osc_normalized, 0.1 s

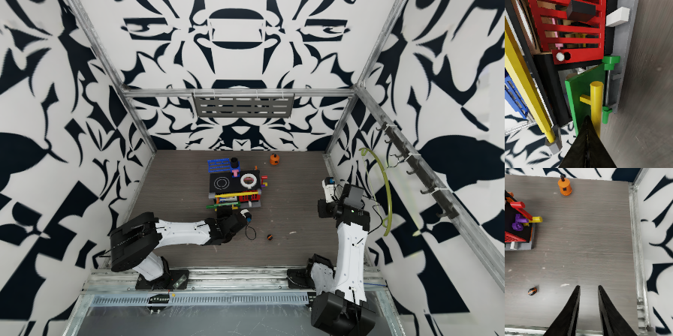R 238 -349 208, 62 4 -79, 7 -100 0, 25. L 277 68 109, 88 12 -45, -46 4 -89, 0. Camera -129 -46 891, 63 -2 -77, -1 -100 1

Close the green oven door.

[0.000, 0.000, 0.000, 0.000, 0.000, 0.000, 0.45, 0.014, 0.002, 0.004, 0.000, 0.000, 0.000, 1.00]
